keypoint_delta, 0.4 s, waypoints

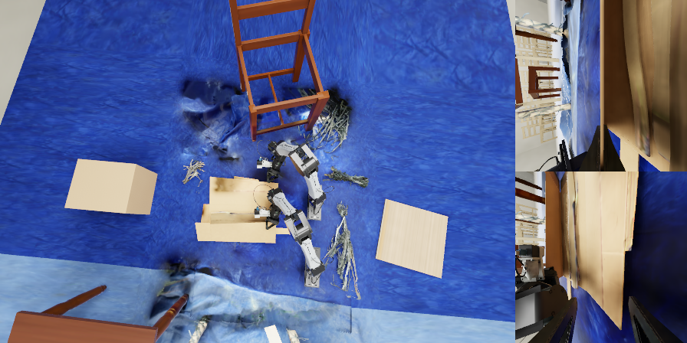R 71 1328 247, -42 59 -69, 3 77 64, 60. L 61 1325 -43, -38 50 -77, 1 84 54, 3. Camera 1403, 0 98 21, 100 0 0

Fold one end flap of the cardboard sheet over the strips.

R500500500500496497500503503 L500501499505497496505504501
